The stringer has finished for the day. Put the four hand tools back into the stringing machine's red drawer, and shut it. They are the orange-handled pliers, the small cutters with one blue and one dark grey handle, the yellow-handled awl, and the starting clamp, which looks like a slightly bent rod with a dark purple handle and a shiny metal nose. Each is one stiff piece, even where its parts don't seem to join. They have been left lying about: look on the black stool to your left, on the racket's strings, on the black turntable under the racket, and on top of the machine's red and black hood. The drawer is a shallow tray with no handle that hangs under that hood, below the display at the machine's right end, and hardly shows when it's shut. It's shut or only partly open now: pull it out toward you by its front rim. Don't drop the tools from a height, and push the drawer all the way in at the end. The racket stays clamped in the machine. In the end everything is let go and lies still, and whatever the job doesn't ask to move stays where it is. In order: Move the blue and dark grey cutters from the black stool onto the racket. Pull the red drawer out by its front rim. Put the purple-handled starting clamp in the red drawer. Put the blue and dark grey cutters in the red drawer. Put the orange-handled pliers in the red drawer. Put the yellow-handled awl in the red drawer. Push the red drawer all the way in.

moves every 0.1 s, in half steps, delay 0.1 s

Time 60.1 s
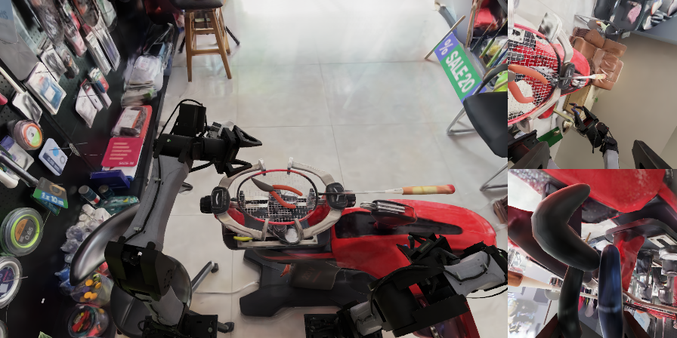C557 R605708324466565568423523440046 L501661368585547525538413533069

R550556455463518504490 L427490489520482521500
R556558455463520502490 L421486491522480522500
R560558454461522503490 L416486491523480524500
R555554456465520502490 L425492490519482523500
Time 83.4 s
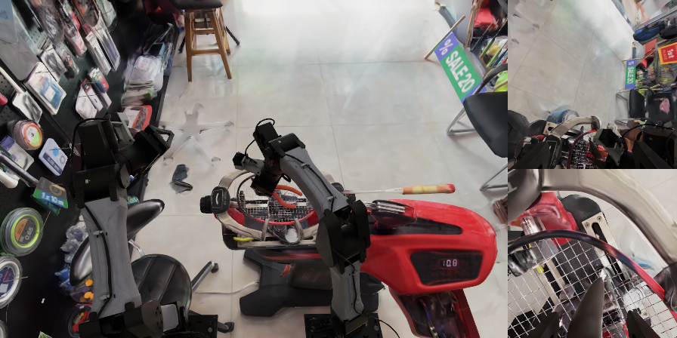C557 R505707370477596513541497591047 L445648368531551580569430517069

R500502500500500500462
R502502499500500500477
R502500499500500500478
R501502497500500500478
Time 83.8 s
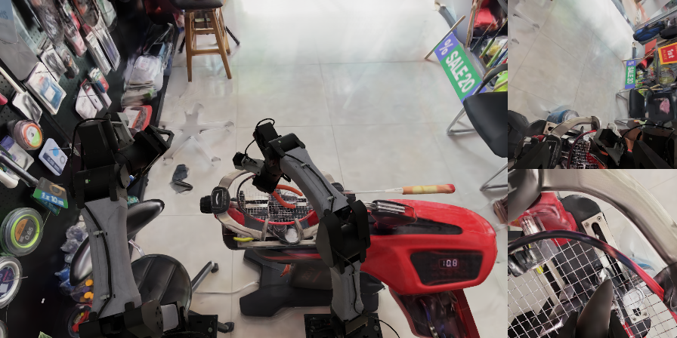C557 R505707370477596513541497591022 L445648368531551580569430517069

R502494499
R501486497
R502470499
R502454499
R502444495
R509446482492500496490
R512468475490500495490
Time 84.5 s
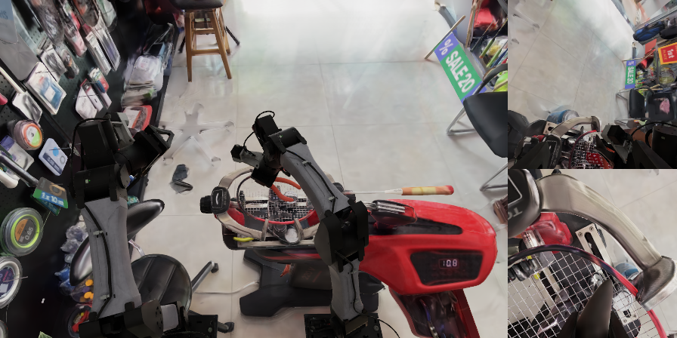C557 R504699374475595519541493591022 L445648368531551580569430517069

R514488472487500494490
R514502472487500494490
R511502477490500495490
R508498480492500496490
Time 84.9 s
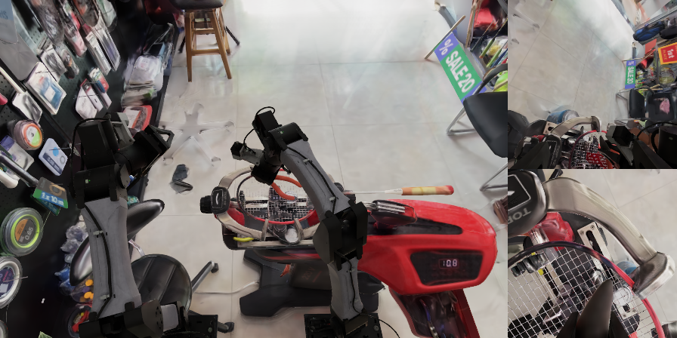C557 R504697373476595517541494591022 L445648368531551580569430517069

R509496482492500496490
R507496485495500498490
R505496490
R502500495
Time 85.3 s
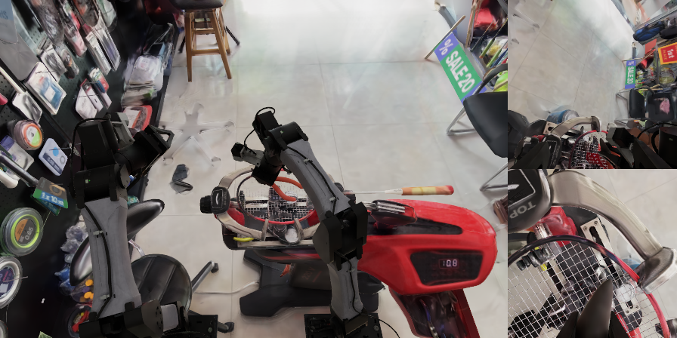C557 R505697371477596515541496591022 L445648368531551580569430517069

R501498496
hold
hold
hold
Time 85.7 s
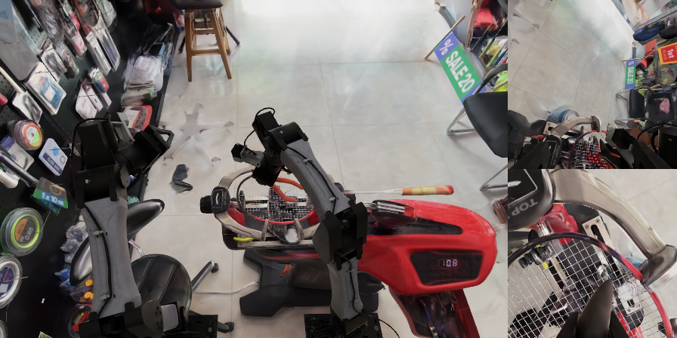C557 R505697370477596514541497591022 L445648368531551580569430517069

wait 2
R505474502501504502490
R508448504501506502490
R527438512505522507490
R548452517506538511490
R571486509502550512490
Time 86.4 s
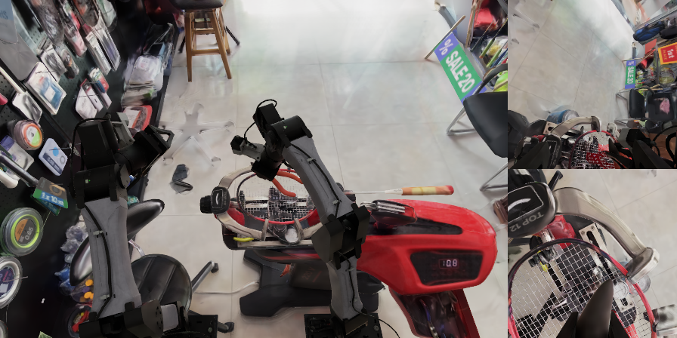C557 R505689372475595518543494590022 L445648368531551580569430517069

R584486511506556517490
R582480516515560520490
R576480524522560522490
R576494523522560520490
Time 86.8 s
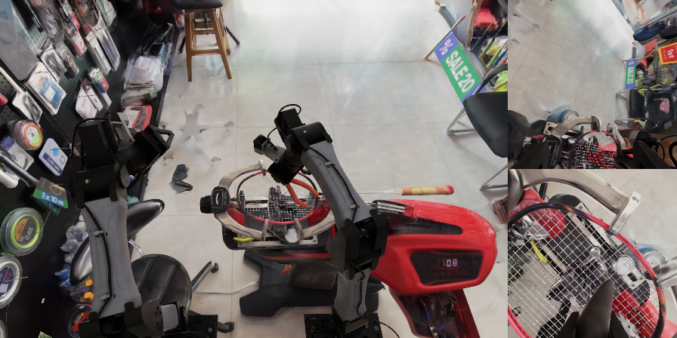C557 R519692369477595520565500576022 L445648368531551580569430517069

R577502520520560521490
R553496524519546517490
R553494518518544515490
R557494512515546514490
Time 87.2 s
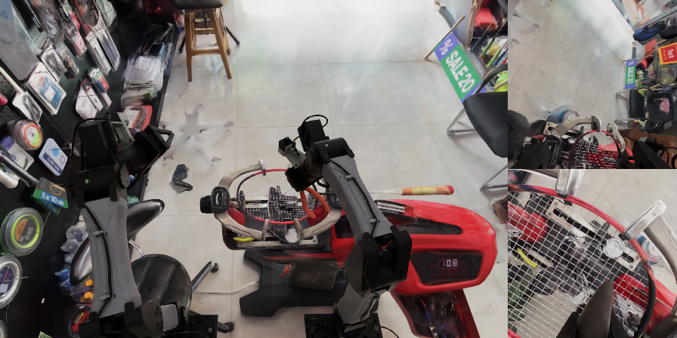C557 R531695367478594527582503557022 L445648368531551580569430517069

R551496506512540511490
R562492502510544509490
R567494498507546508490
R558496497507540508490
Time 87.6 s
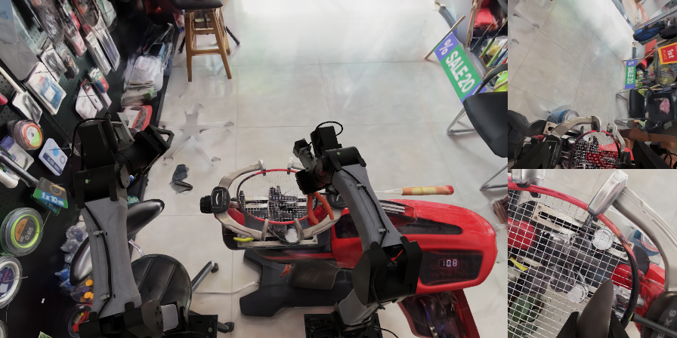C557 R539697364481593530591506541022 L445648368531551580569430517069

R564496490502544506490
R568498483499546504490
R555498487499538504490
R563500474495542504490
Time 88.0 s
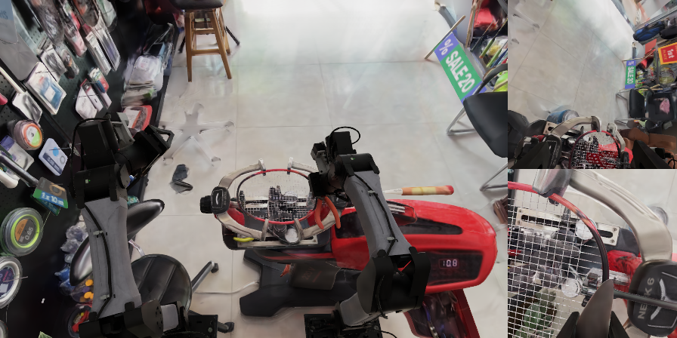C557 R548697361485594531597508521022 L445648368531551580569430517069

R568500464489544504490
R580504449480552503490
R583506441477554502490
R556504453482540502490
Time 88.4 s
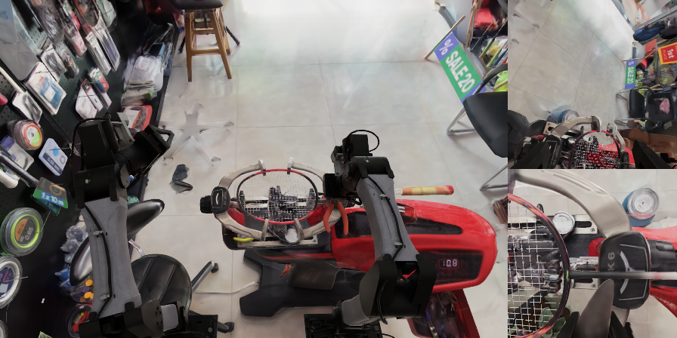C557 R559698357490595528599511500022 L445648368531551580569430517069

R549502453484536501490
R546500456485536501490
R550500455485536501490
R539496465489528499490
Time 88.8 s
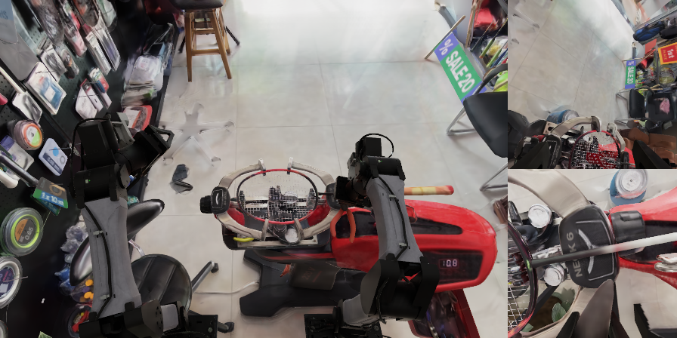C557 R566699352493598521598511482022 L445648368531551580569430517069

R531496468491524499490
R526496472491522499490
R529496473493522498490
R528496476493520498490
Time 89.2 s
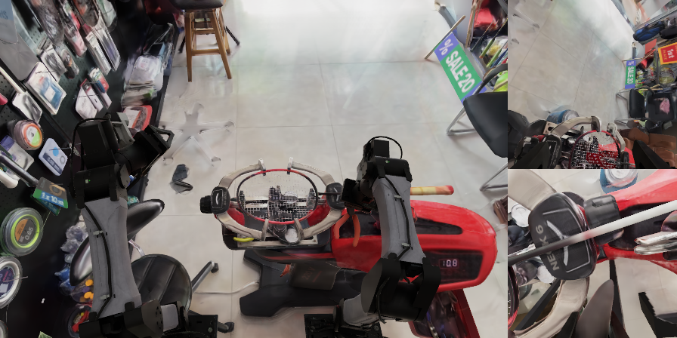C557 R570700349495599516595510471022 L445648368531551580569430517069

R526496476494518500490
R524496477494518500490
R524496479494518500490
R523496480496516499490
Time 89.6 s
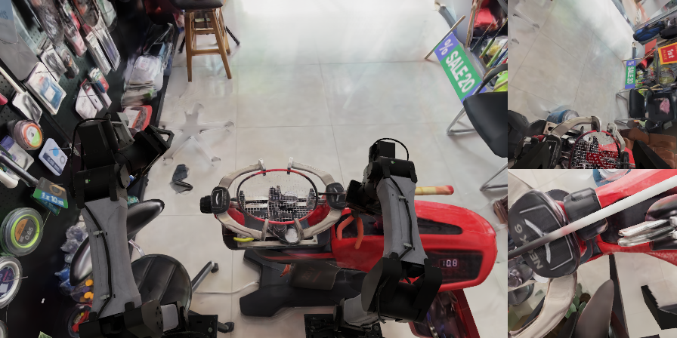C557 R573700347496599514593509465022 L445648368531551580569430517069

R518496483496512499490
R513496487497510499490
R509496489497508499490
R507496491499506498490
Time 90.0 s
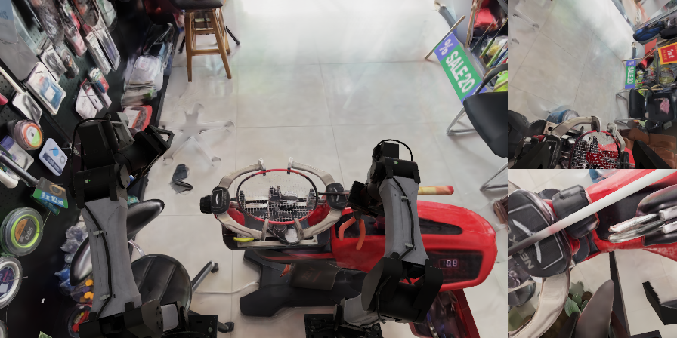C557 R575700345496599513592509462022 L445648368531551580569430517069

R507494491499506498490
R507494491499506498490
R507496491499506498490
R506494492
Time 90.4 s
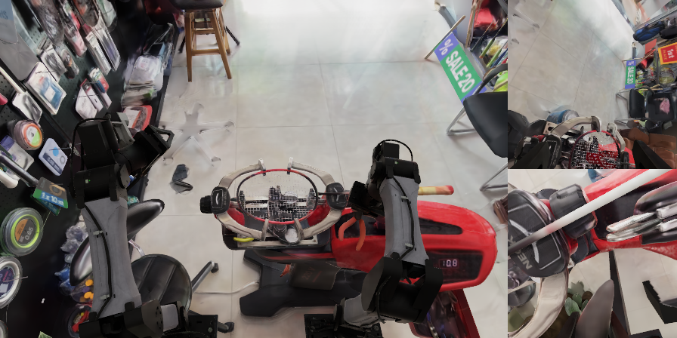C557 R575700345496599512591508460022 L445648368531551580569430517069

R502496495
R501496497
hold
hold
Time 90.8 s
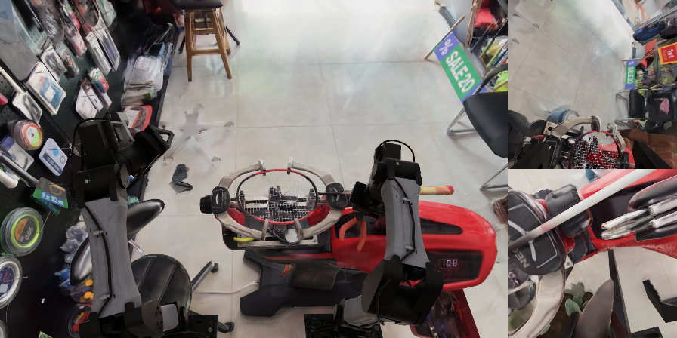C557 R576699344497599512591508459022 L445648368531551580569430517069

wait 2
R523508486492514501490
R545514470485530501490
R563522455480544503490
R567530449475548502490
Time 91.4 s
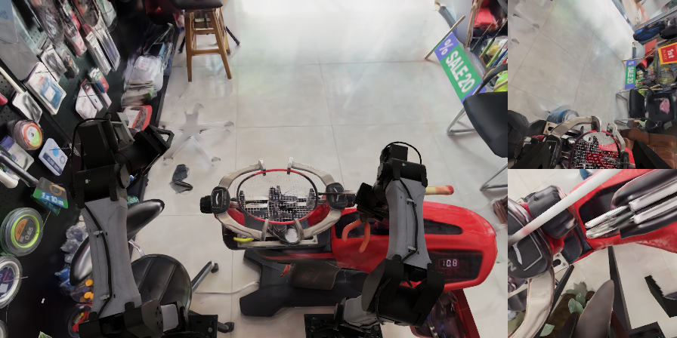C557 R580699342498599510586507450022 L445648368531551580569430517069

R564540446472548505490
R559548446470548506490
R558558442469548509490
R558560440469550509490
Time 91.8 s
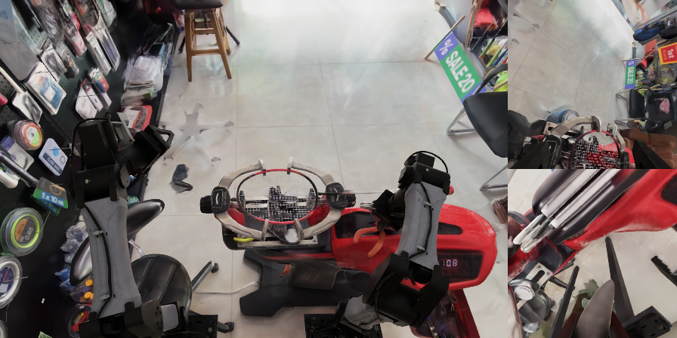C557 R592702334500600503570502428022 L445648368531551580569430517069

R557562438470550510490
R555562439472550510490
R533550455477534508490
R531550455479532507490
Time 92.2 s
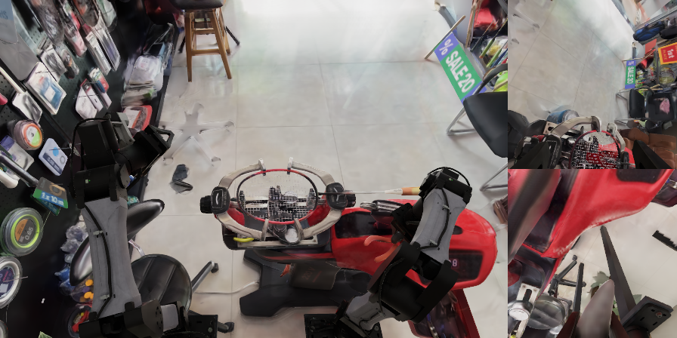C557 R603708326496600493547496412022 L445648368531551580569430517069

R539552455479536507490
R531548462482530508490
R540554457482534508490
R542556456484536508490
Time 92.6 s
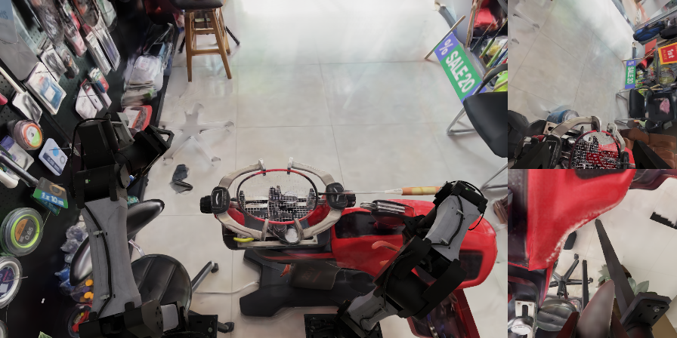C557 R609712319493599488531490405022 L445648368531551580569430517069

R533550467487530506490
R539556461485534505490
R543556458487536505490
R534552465487530506490
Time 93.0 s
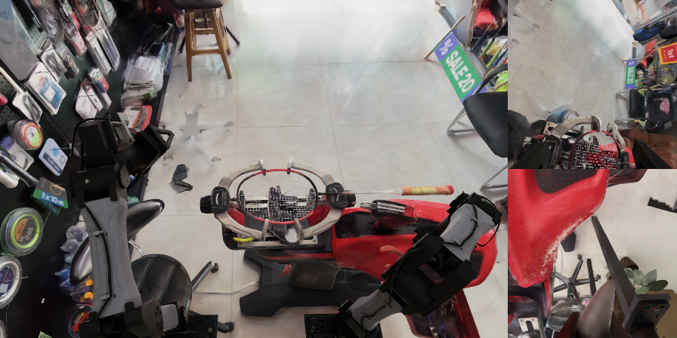C557 R615716313489598485513486402022 L445648368531551580569430517069

R541556458487534505490
R542558456487538505490
R534552465489530504490
R541556458489534504490
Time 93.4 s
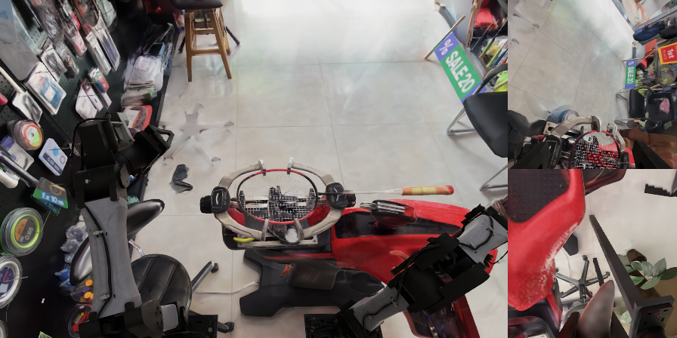C557 R622721306484597484494482402022 L445648368531551580569430517069

R544556457491536503490
R538552464492532503490
R545554459492536501490
R551554459491538499490
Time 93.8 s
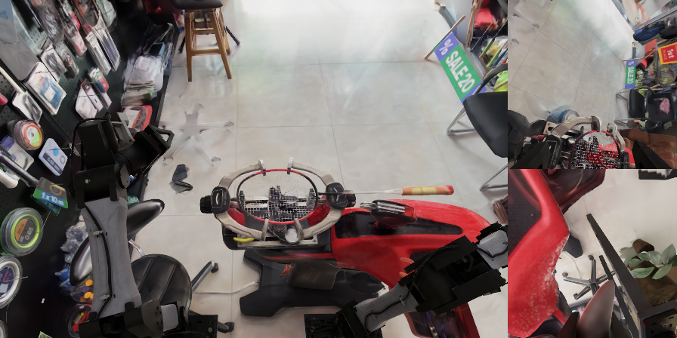C557 R628727298480597483475479406022 L445648368531551580569430517069

R546550467493532498490
R551554463492534496490
R554554460492536494490
R548550467494532496490
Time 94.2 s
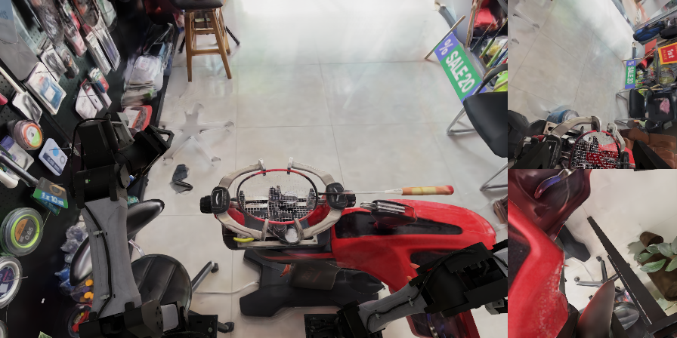C557 R634733292478596485458476412022 L445648368531551580569430517069

R552556461494536494490
R553558458493538492490
R548554467494532494490
R551560463493534492490
